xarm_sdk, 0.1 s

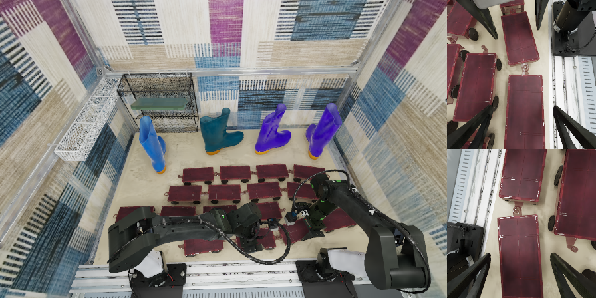R 141 -230 72, -18 42 -89, 97 21 -10, 92. L 113 -69 87, 6 -61 -79, -100 -7 -2, 92. Camera -114 57 879, 63 0 -78, -2 -100 -2
right.set_servo_cartesian([140.9, -230.5, 71.8, -173.8, -26.8, 99.6])
right.set_gripper_position(844)
left.set_servo_cartesian([113.4, -69.3, 87.4, -178.4, -37.6, -86.7])
left.set_gripper_position(847)

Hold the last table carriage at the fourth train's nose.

right.set_servo_cartesian([136.7, -231.1, 97.1, -173.1, -26.9, 99.3])
right.set_gripper_position(850)
left.set_servo_cartesian([106.0, -10.6, 96.5, -180.0, -22.0, -85.5])
left.set_gripper_position(850)
